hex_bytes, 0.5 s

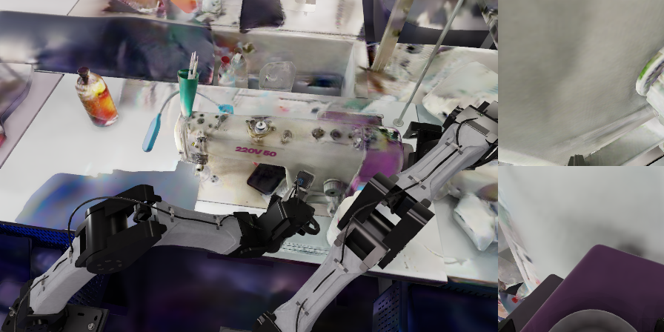R 364 652 485, -17 83 53, -14 51 -85, 92. L 131 743 432, 49 40 77, 84 0 -54, 0. Camera 809, 0 82 58, 100 0 0

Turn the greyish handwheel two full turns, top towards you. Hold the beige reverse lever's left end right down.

80281A81378A7EE82900C800800800800800800FFF
